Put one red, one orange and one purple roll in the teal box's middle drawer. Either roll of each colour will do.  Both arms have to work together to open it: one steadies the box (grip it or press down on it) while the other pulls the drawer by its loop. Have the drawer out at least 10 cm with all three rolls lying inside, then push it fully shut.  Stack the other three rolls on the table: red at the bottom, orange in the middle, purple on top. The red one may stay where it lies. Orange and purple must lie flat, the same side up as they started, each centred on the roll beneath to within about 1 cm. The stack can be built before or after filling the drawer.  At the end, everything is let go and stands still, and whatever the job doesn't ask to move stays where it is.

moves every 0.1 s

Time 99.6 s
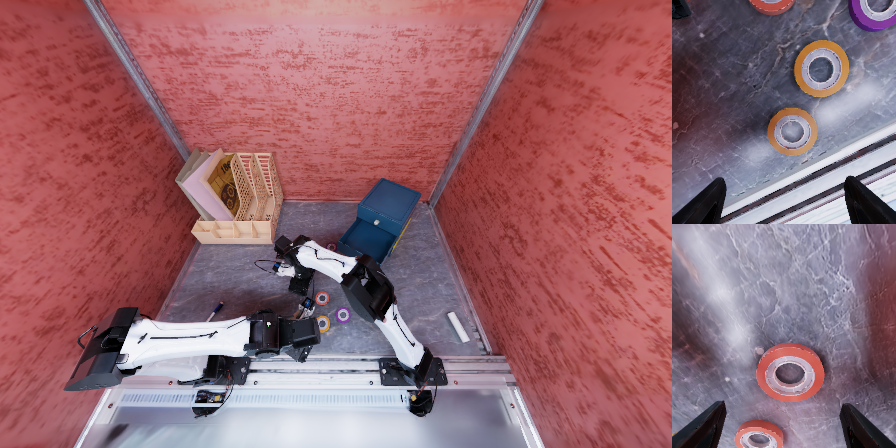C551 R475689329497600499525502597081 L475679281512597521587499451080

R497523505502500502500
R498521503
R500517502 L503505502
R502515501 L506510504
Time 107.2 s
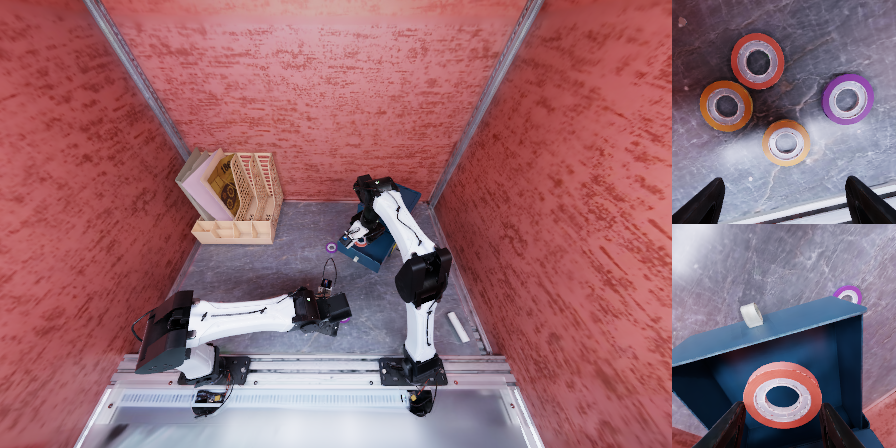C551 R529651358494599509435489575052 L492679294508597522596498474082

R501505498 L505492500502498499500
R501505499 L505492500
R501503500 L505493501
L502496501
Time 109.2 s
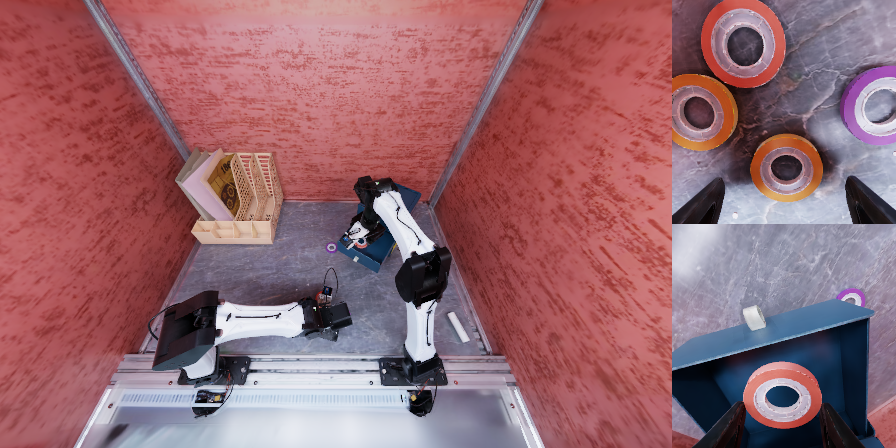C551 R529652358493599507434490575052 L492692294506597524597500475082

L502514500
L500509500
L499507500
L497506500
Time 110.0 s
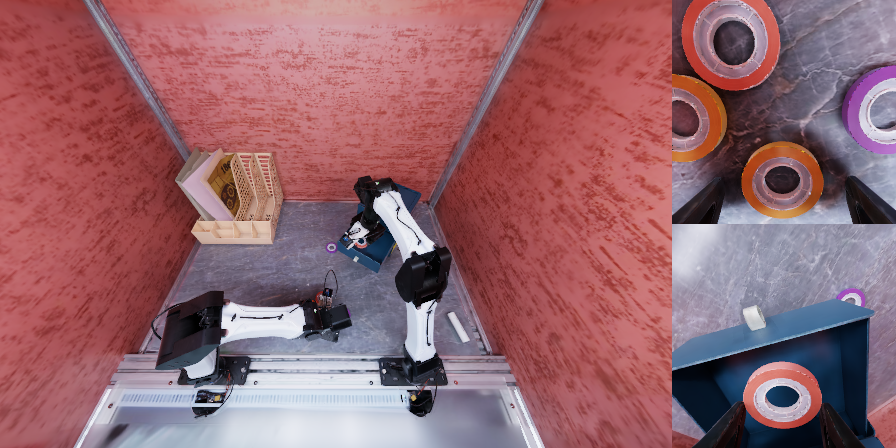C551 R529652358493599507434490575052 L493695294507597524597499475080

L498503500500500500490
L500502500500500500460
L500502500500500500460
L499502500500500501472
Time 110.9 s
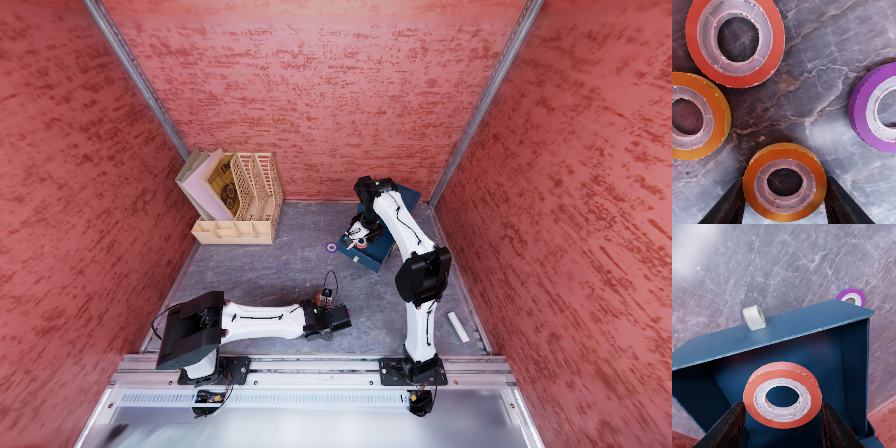C551 R529652358493599507434490575052 L492694294506597524596501473052

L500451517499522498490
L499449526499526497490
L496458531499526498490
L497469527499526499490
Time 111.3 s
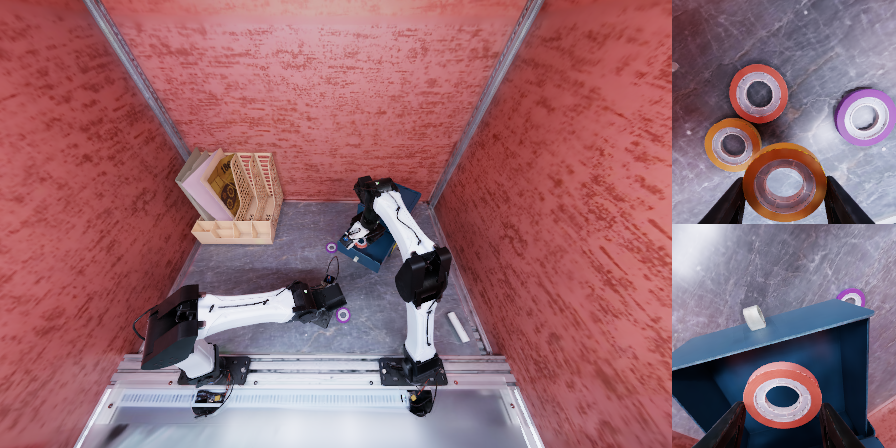C551 R529652358493599507434490575052 L490684303510597523590501456052

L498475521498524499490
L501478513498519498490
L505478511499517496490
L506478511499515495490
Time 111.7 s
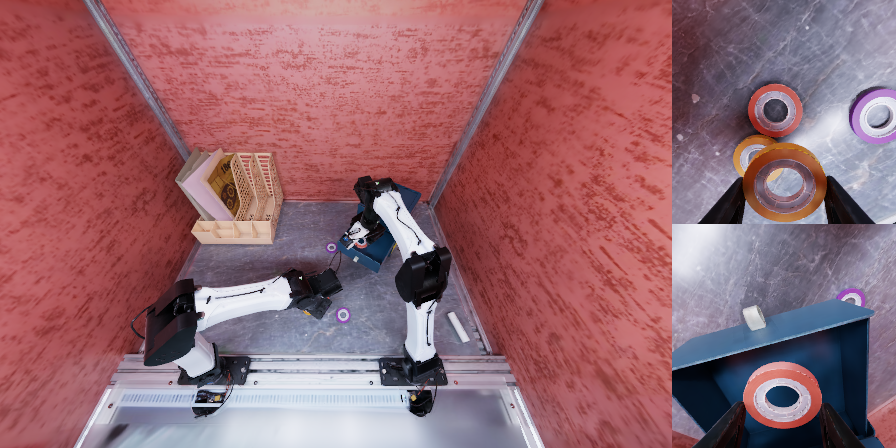C551 R529652358493599507434490575052 L488682308510598519581503442052

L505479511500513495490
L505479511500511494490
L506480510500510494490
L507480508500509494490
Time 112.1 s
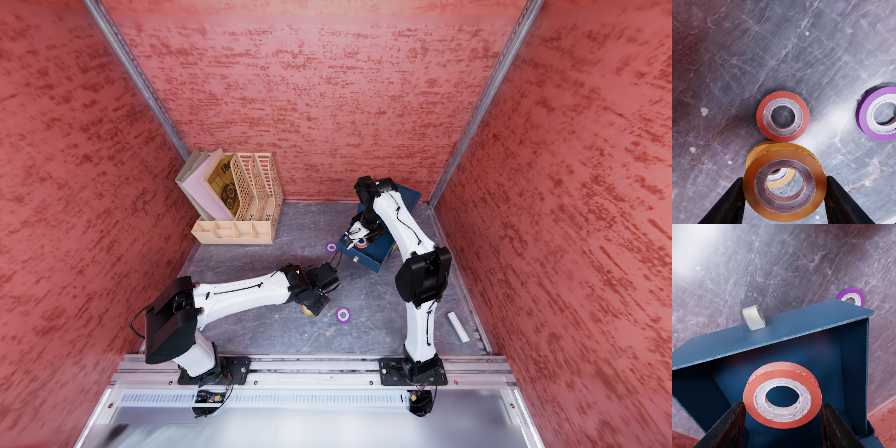C551 R529652358493599507434490575052 L487681311511598517576503435052

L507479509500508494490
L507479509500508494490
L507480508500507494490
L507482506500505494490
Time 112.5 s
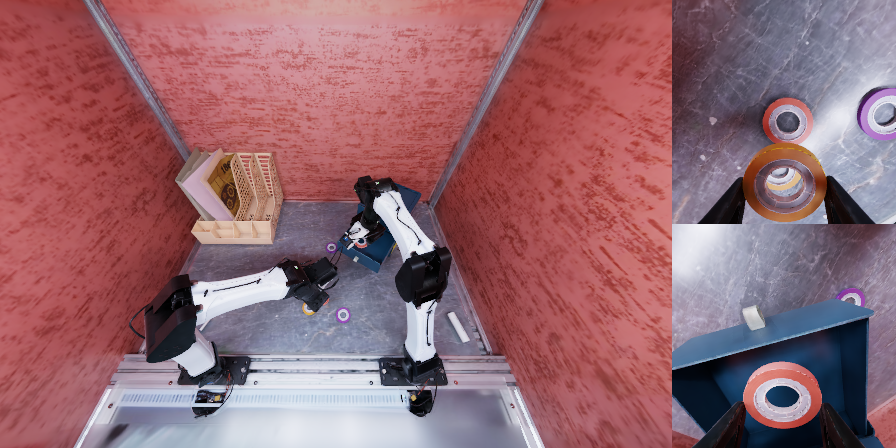C551 R529652358493599507434490575052 L487680313513598517573502432052

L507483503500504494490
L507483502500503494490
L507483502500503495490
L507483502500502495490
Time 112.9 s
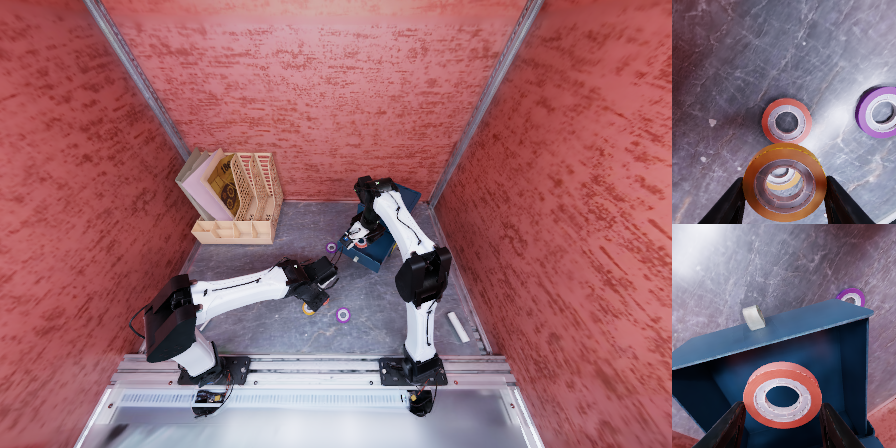C551 R529652358493599507434490575052 L487679313514598516572501431052

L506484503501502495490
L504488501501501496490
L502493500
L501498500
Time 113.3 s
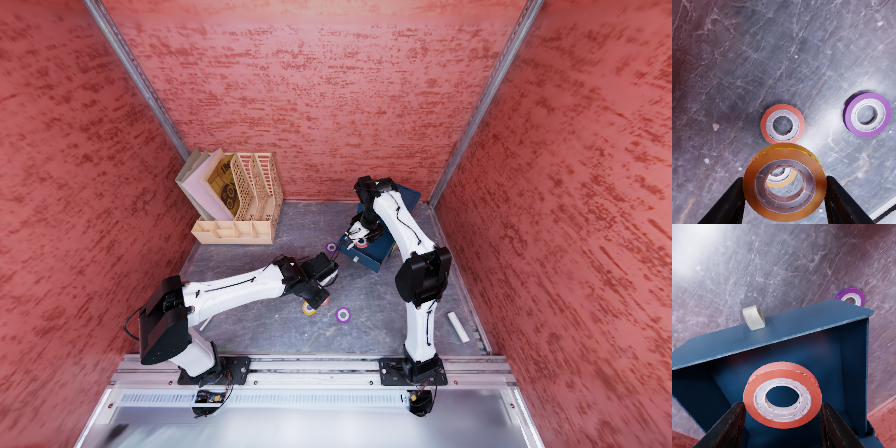C551 R529652358493599507434490575052 L489676313518597517571499430052

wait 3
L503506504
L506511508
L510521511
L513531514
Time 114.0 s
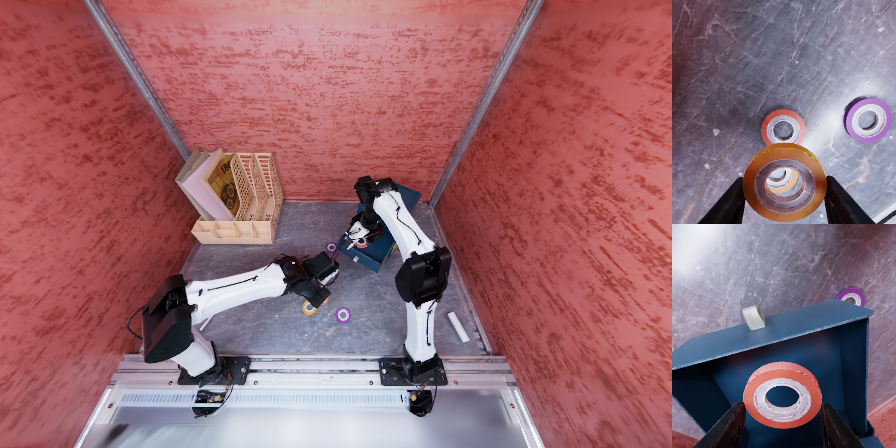C551 R529652358493599507434490575052 L490677315518597517571499430052

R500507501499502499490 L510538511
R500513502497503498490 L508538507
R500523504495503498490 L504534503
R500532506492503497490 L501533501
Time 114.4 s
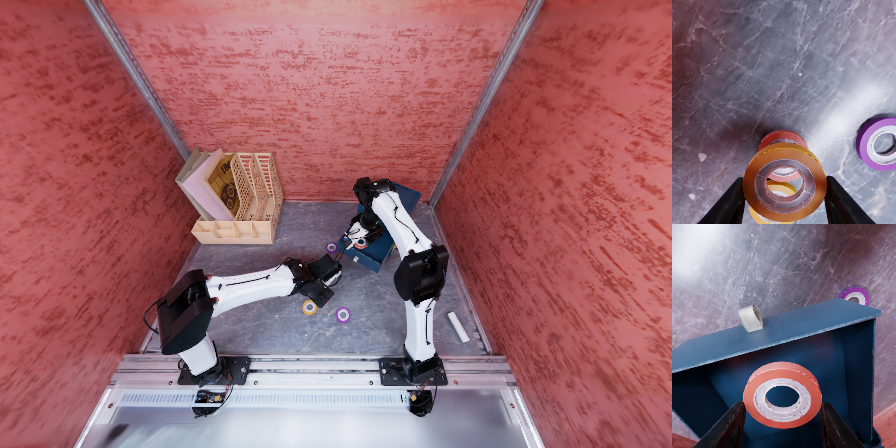C551 R529656359494600505435493576052 L492685317519597517571499430052

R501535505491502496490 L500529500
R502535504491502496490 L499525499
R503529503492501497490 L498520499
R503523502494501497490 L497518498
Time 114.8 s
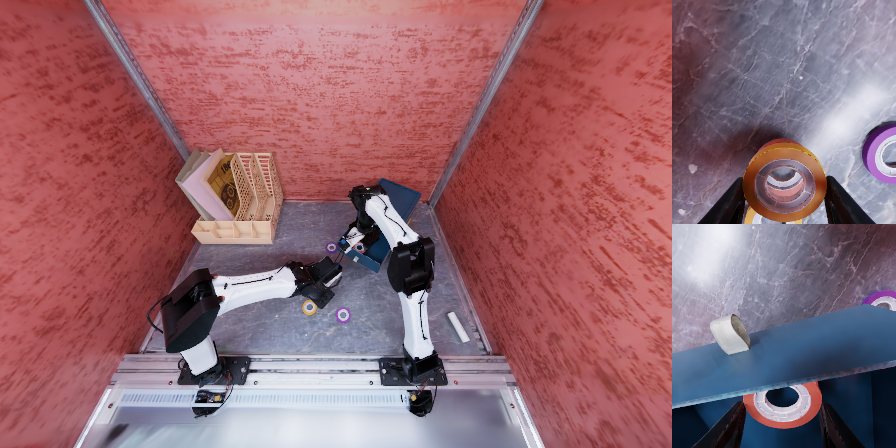C551 R529667360498600495436503576052 L493688318520596518571498430052

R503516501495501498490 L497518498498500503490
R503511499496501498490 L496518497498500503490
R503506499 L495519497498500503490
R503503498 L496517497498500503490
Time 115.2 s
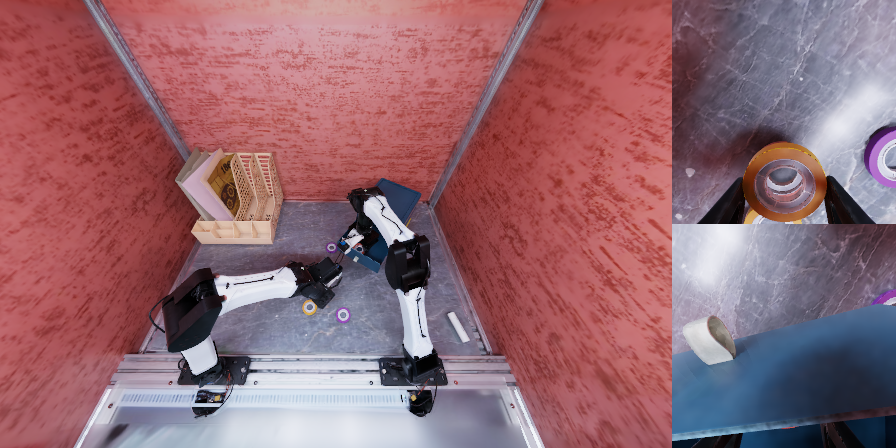C551 R529671361499600492436505577052 L493689318520596518571498430052

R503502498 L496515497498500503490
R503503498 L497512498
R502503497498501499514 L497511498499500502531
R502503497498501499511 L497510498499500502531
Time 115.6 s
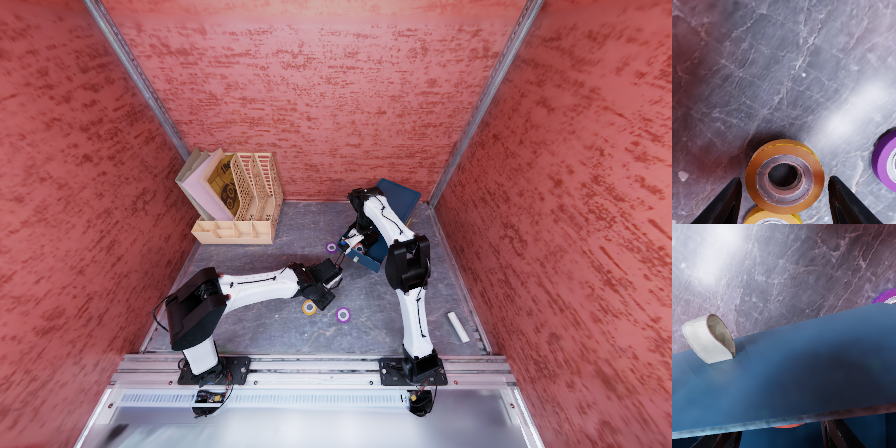C551 R529671361499600492436505577058 L492691318518597517571499430070

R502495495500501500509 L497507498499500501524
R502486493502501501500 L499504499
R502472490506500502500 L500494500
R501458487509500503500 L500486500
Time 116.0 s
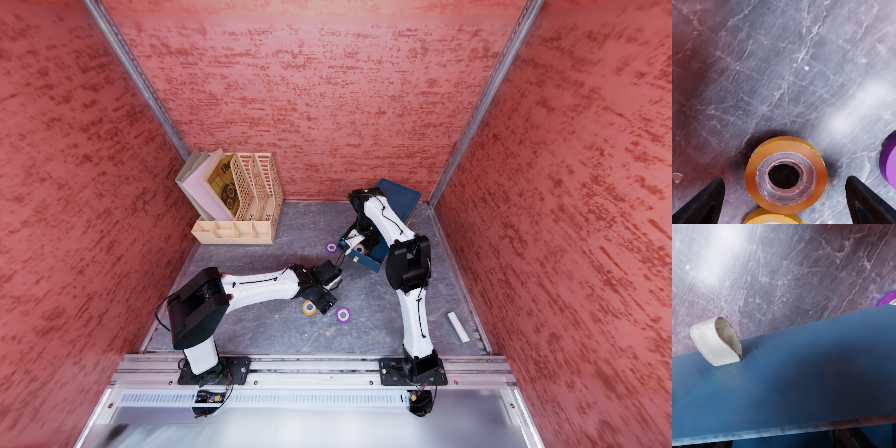C551 R530669360499600492436506577063 L492693317518597516571499430082

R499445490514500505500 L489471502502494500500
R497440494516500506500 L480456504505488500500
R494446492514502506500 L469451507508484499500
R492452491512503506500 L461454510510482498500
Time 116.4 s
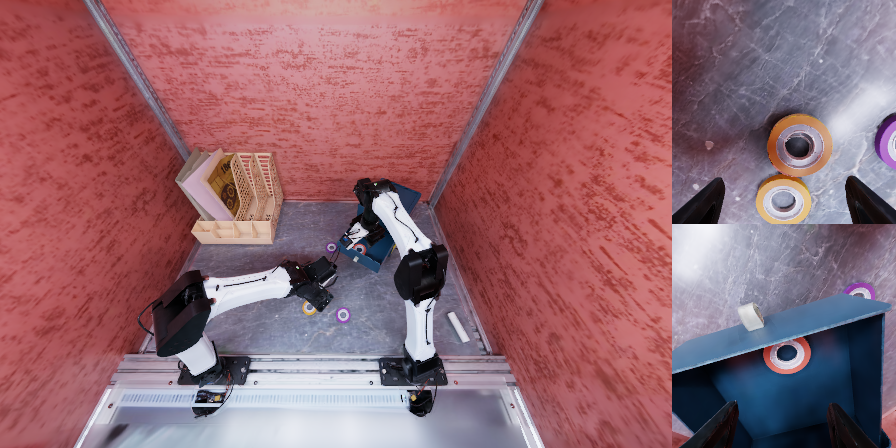C551 R530654359495600506437492578063 L487684318517596521576500435082

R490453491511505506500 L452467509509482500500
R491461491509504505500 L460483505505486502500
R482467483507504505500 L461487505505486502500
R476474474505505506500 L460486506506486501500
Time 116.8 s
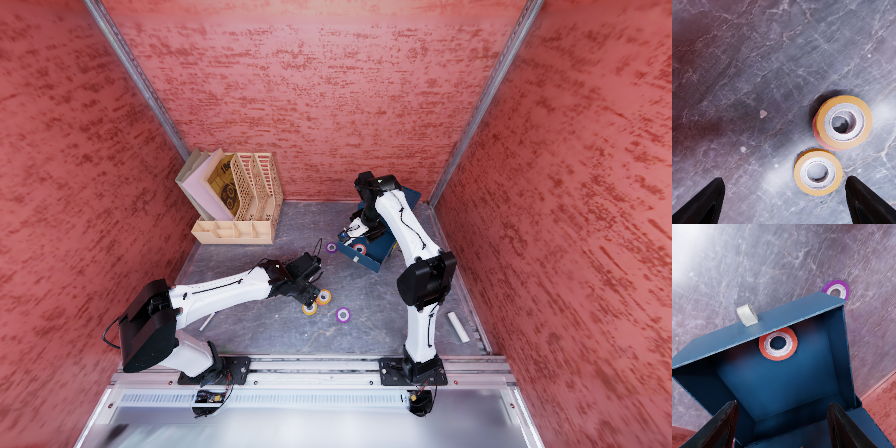C551 R527646357492599514441484580063 L475680319513595527584504446082

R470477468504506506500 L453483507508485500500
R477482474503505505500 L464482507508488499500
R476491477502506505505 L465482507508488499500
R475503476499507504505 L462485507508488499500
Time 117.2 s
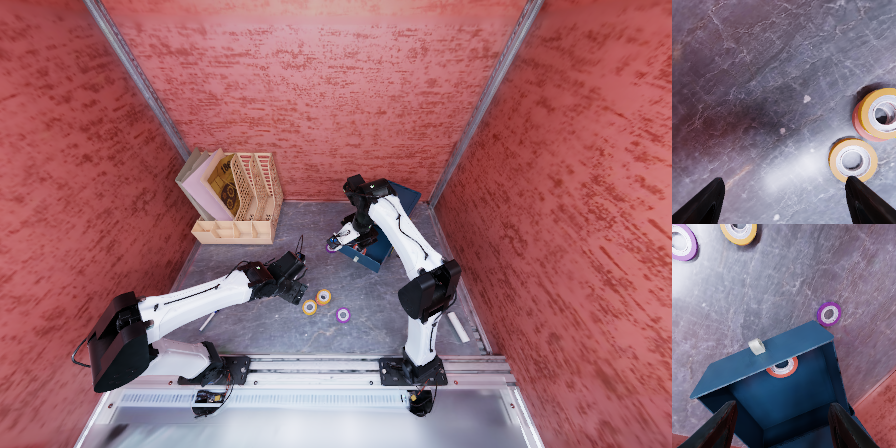C551 R520644349490599513445483582066 L464676321511594533589506456082

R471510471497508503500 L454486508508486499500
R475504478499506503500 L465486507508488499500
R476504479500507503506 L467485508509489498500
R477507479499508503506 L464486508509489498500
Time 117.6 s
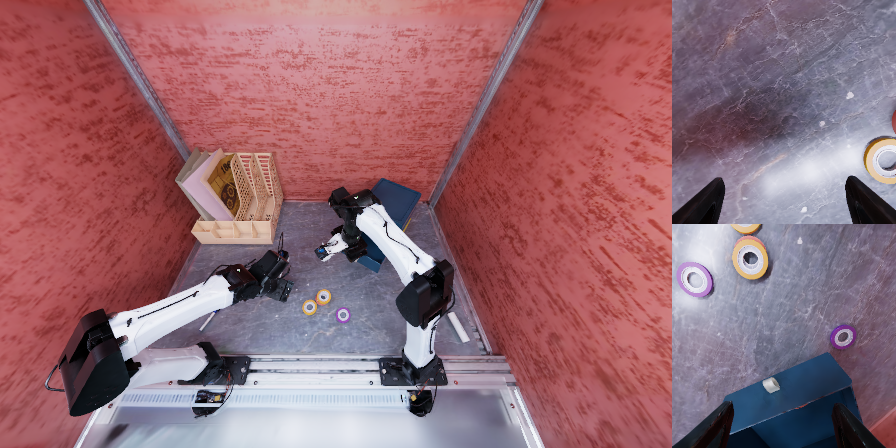C551 R512649341492599507449490586071 L452675322508592539594506467082

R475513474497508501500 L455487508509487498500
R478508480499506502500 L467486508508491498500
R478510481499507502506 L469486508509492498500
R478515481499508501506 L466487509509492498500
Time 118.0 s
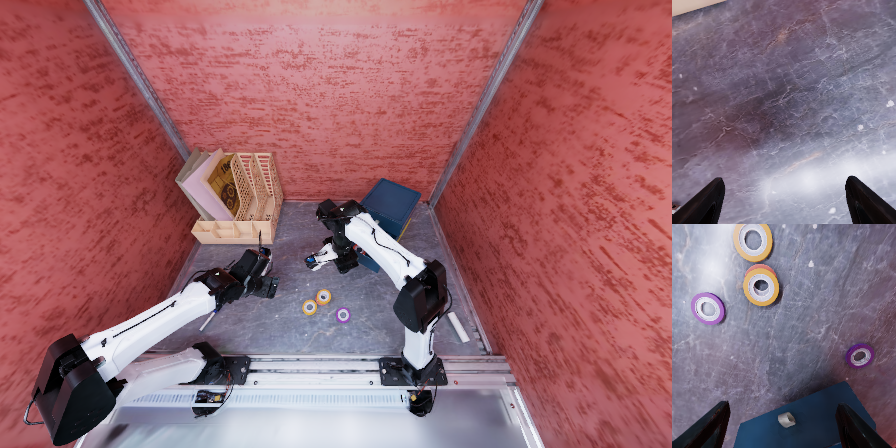C551 R506655334494600503454495589077 L440673324504589545598506479082

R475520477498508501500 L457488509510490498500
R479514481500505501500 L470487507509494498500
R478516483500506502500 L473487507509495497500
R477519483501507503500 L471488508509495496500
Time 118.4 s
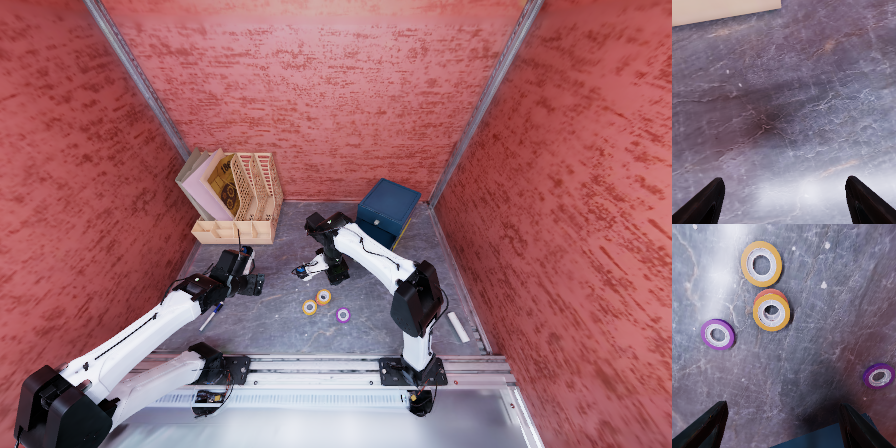C551 R500662327496600500458499591078 L427671326500586551599505490082

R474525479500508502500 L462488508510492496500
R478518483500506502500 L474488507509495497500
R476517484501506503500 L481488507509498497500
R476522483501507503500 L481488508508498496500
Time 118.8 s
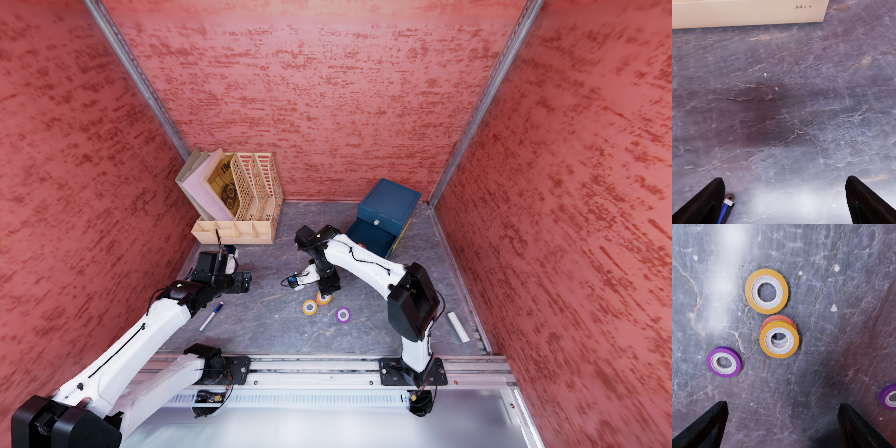C551 R494668321497600499463499593078 L416670327498583555600503500082

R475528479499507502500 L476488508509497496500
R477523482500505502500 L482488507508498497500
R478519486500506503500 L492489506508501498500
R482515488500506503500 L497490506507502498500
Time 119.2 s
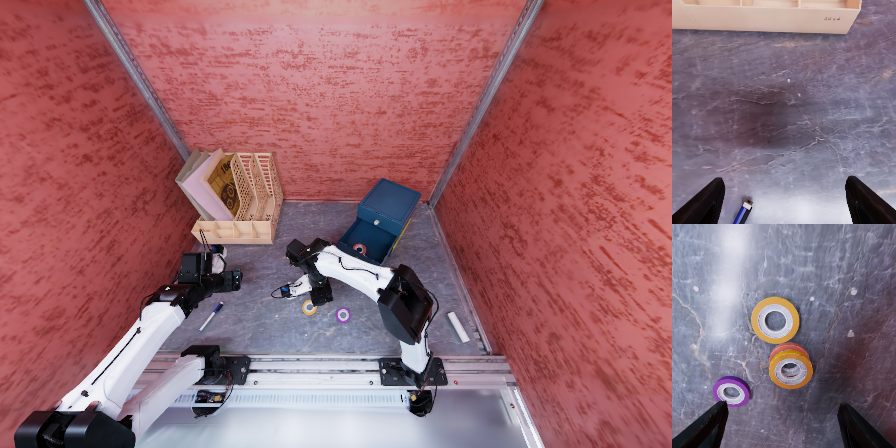C551 R489675316497600499468500595078 L410669328497581558600500505082

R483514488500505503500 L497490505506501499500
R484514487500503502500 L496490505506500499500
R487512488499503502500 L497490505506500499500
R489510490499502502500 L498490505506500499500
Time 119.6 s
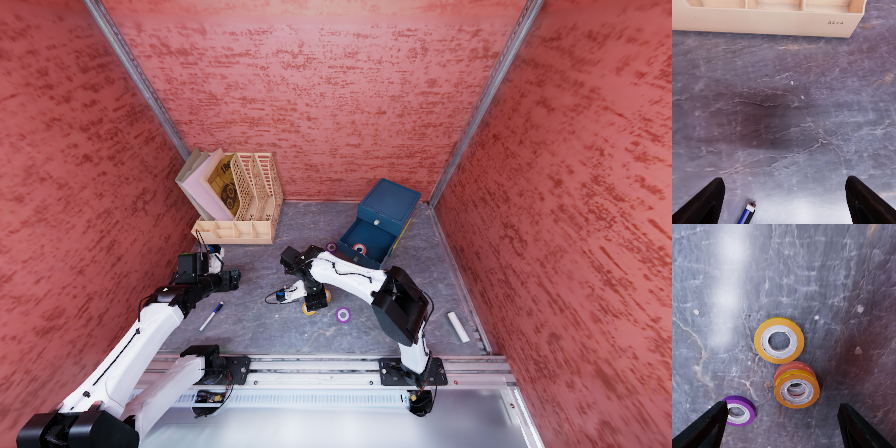C551 R485678313497600499471500596078 L408669328497581559600499506082

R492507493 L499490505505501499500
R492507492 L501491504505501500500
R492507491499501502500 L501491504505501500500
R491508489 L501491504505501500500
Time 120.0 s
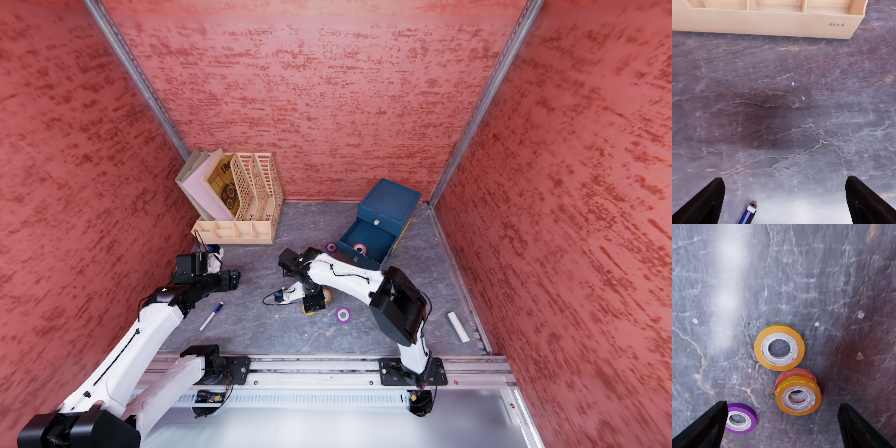C551 R484679312496600499473500596078 L408668328497580560600499506082

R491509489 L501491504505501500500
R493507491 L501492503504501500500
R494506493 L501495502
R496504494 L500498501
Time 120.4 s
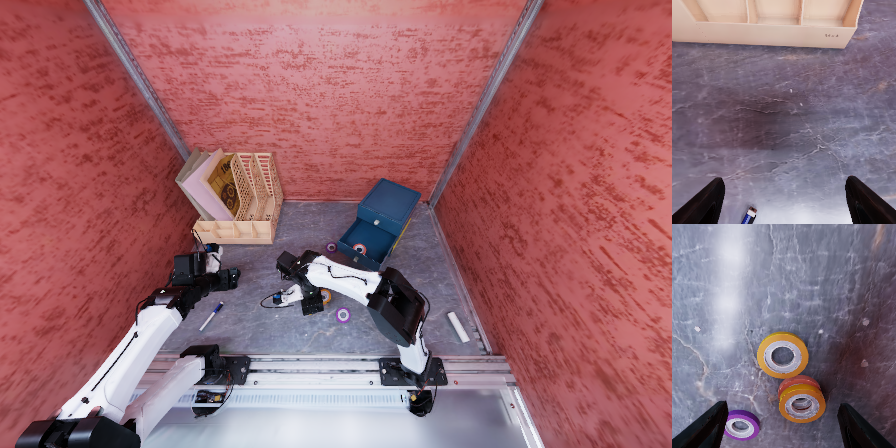C551 R483680311496600499474500596078 L408666329498578562600499505082

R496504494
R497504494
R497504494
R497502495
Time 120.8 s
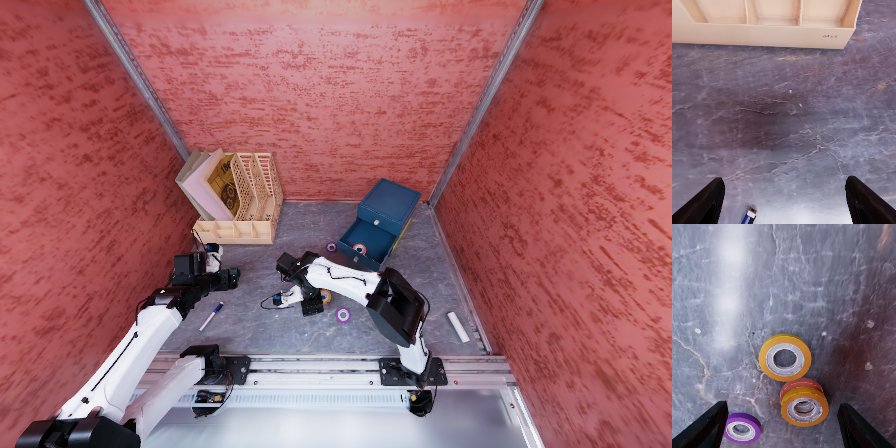C551 R482681310496600499473500596078 L408666329498578563600499505082

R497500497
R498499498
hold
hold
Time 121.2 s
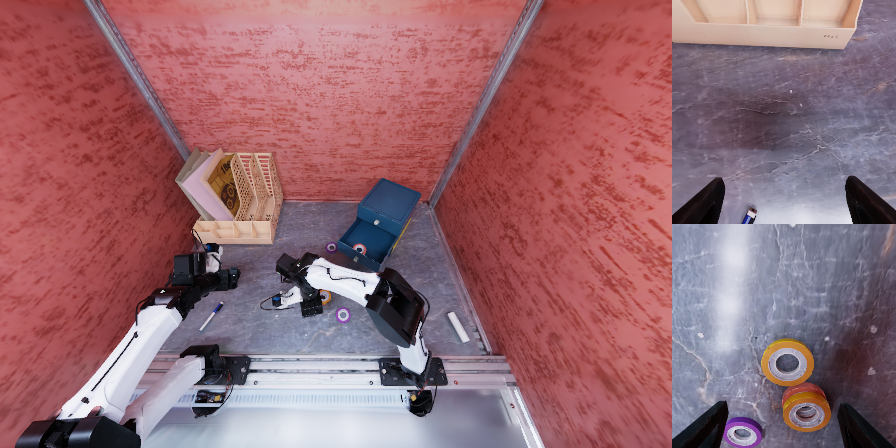C551 R482682310495600498473501596078 L408666329498578563600499505082

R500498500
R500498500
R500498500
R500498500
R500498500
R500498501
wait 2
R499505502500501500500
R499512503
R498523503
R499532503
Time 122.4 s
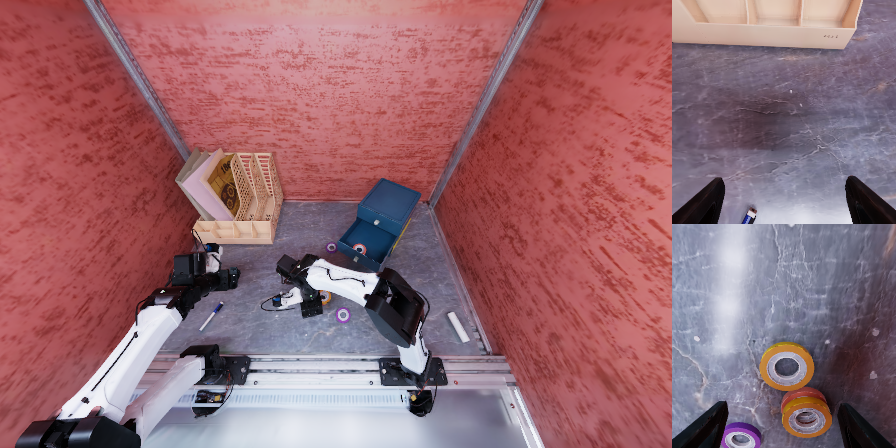C551 R482684310494600498473500596078 L408666329498578563600499505082

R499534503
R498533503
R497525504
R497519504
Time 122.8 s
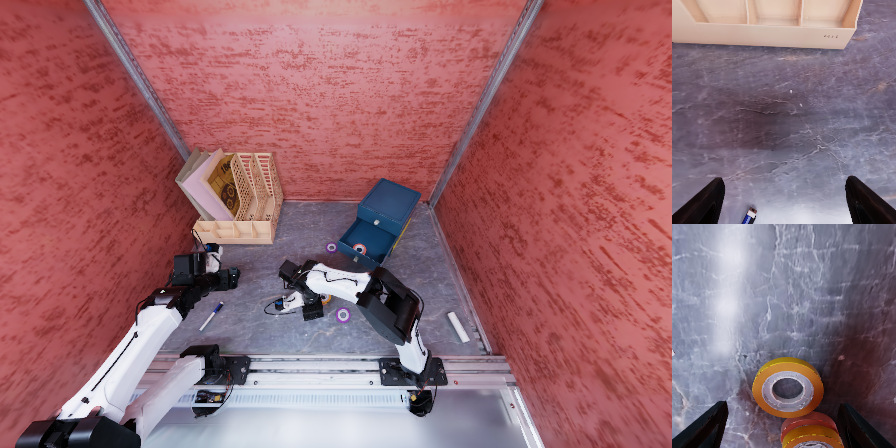C551 R482691310495600498473501596078 L408666329498578563600499505082

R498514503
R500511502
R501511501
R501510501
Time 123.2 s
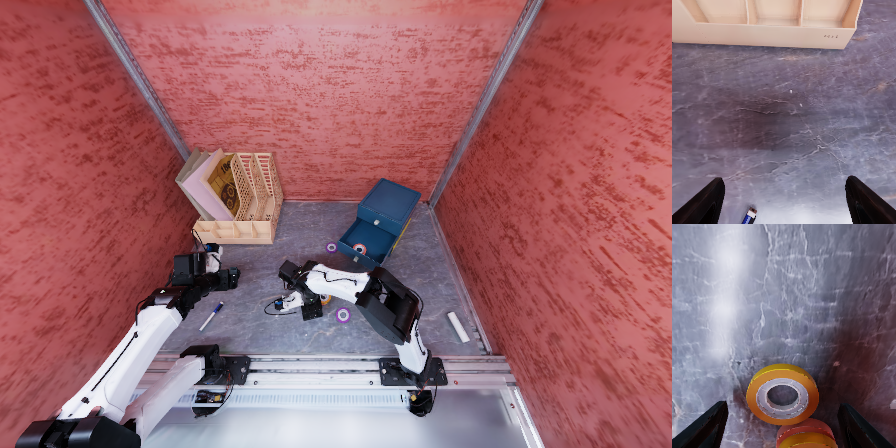C551 R481692310493600499473499596078 L408666329498578563600499505082

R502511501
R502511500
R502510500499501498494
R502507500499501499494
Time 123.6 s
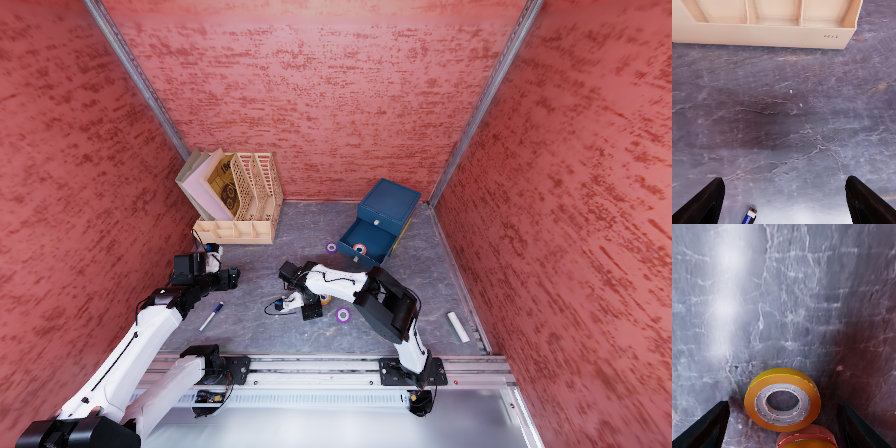C551 R481693310494600499474500596075 L408666329498578563600499505082

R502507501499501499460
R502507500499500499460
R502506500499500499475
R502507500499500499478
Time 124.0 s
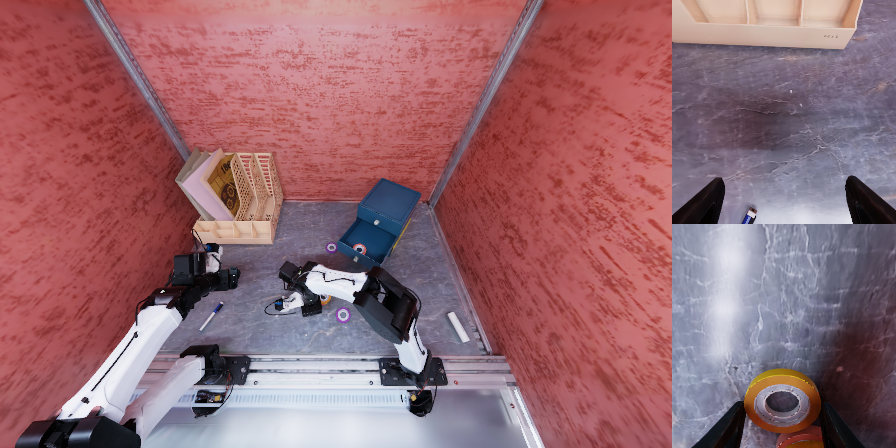C551 R481694310494600499474500597052 L408666329498578563600499505082

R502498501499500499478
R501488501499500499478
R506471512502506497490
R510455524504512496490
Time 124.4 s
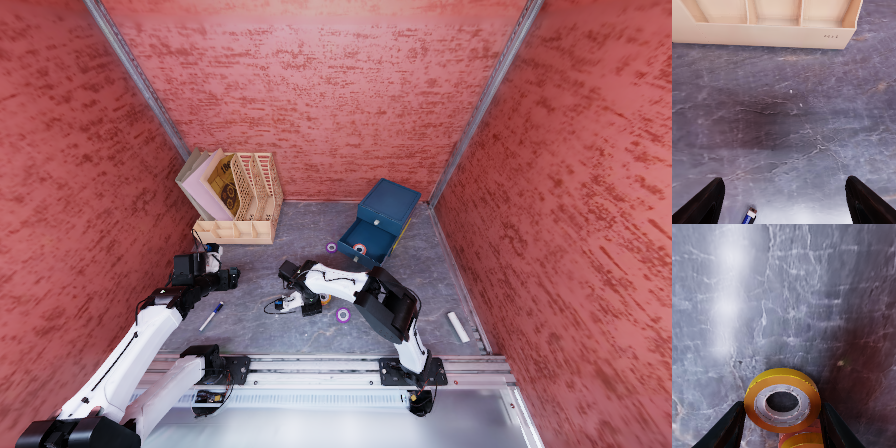C551 R481691311495600498476501597052 L408666329498578563600499505082

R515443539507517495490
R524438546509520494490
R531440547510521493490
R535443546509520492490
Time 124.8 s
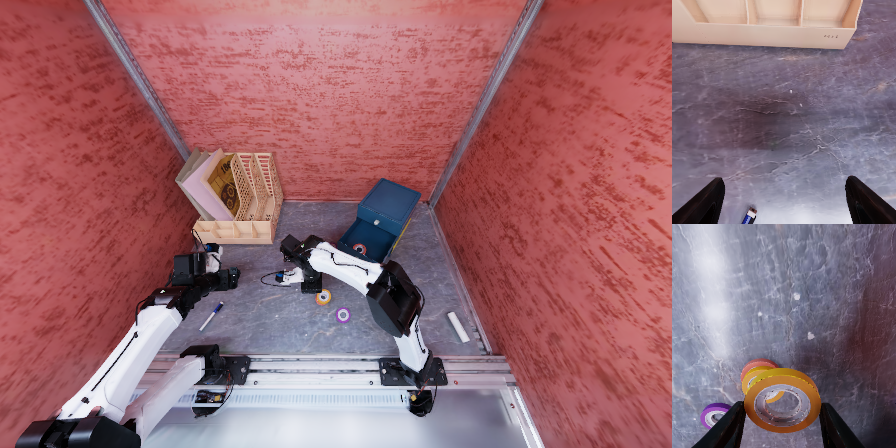C551 R484674326497600507495493600052 L408666329498578563600499505082

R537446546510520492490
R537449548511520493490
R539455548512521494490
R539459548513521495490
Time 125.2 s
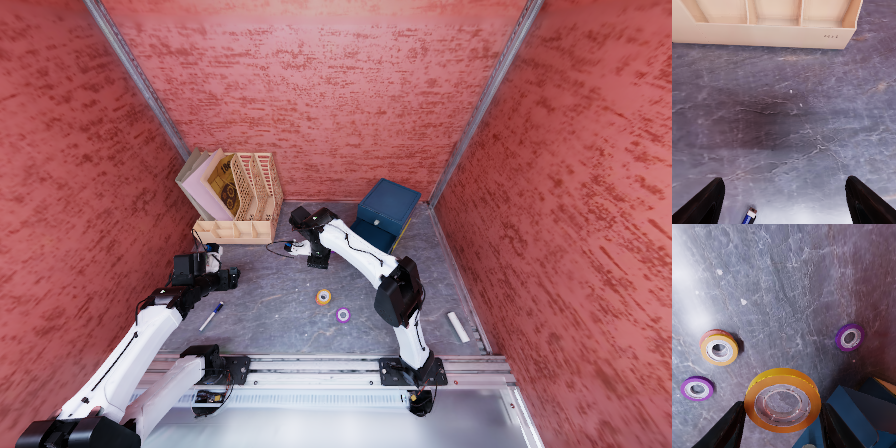C551 R493657342500598519515481597052 L408666329498578563600499505082

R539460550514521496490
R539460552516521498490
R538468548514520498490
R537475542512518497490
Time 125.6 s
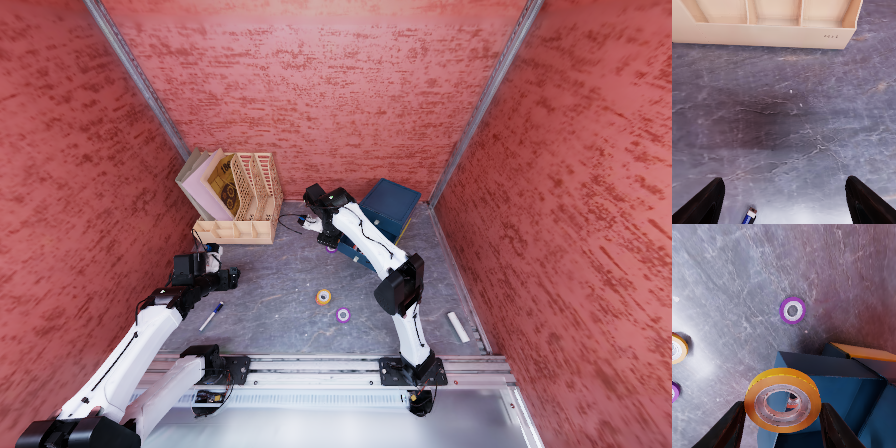C551 R503647357505595531535469589052 L408666329498578563600499505082

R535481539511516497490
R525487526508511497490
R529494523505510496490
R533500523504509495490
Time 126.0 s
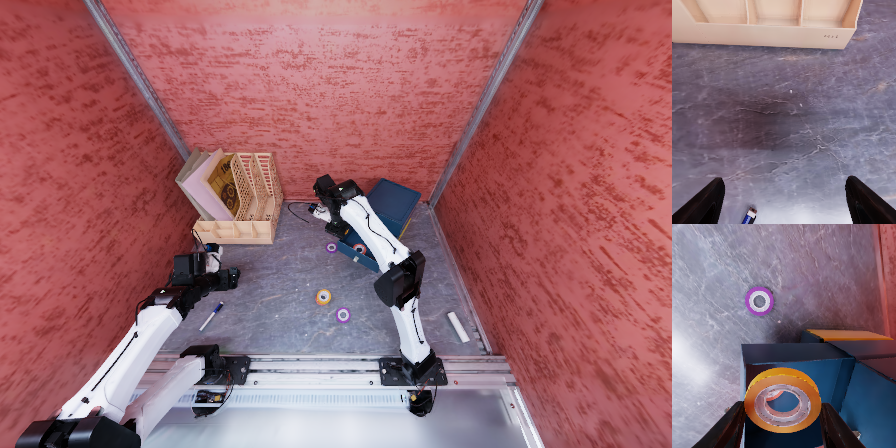C551 R511645365510593535544464583052 L408666329498578563600499505082

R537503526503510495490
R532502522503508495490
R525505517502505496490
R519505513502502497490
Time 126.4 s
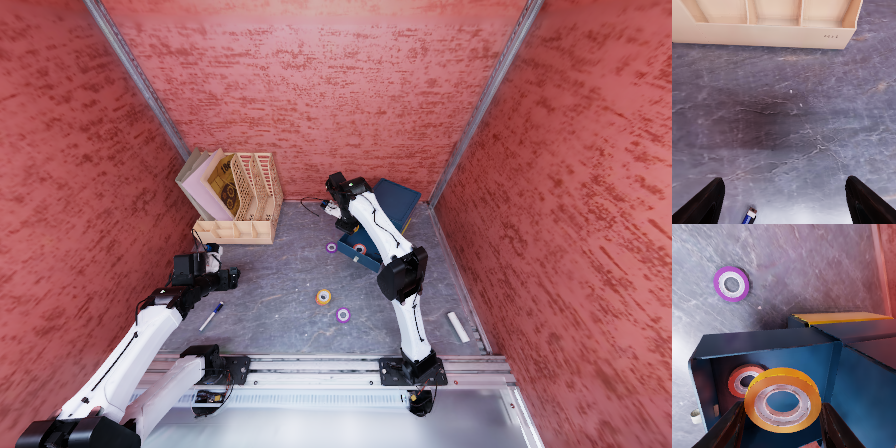C551 R520648370516593532550464579052 L408666329498578563600499505082

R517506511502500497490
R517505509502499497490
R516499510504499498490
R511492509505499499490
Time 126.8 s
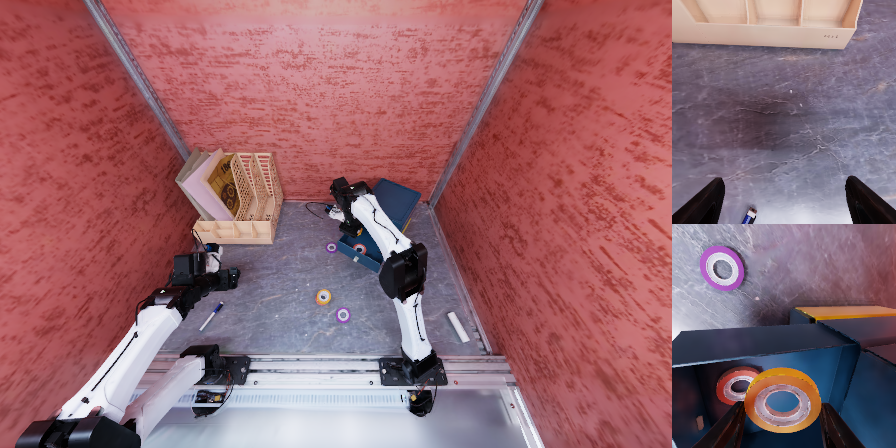C551 R524655371519594528549467581052 L408666329498578563600499505082

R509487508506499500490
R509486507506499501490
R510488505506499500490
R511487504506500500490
